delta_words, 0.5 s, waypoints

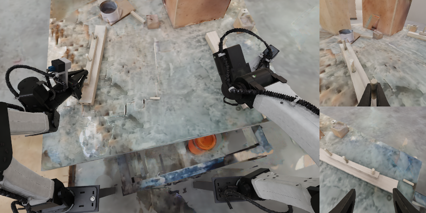R 309 532 318, 59 59 55, 68 0 -73, 56. L -253 610 366, 53 18 83, 85 -6 -53, 8. Camera 708, 3 93 36, 100 -4 0

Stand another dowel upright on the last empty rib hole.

R right 0 tipaway 0 open 1 L left 9 up 12 near 1 tipaway 7 cw 1 close 5
